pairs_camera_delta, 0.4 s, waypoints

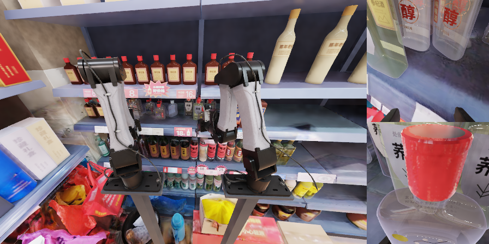R 121 -5 749, -20 -26 94, 97 -15 17, 61. L -310 18 733, -37 -13 92, 91 -23 34, 56. Camera 420, -3 -85 -53

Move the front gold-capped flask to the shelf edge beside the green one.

R: position x=+8 y=+3 z=-8 rotation rx=-0.6 ry=-3.3 rz=-2.0 grip=-10 | L: position x=+15 y=-6 z=+12 rotation rx=+0.0 ry=-18.8 rz=-8.1 grip=-1
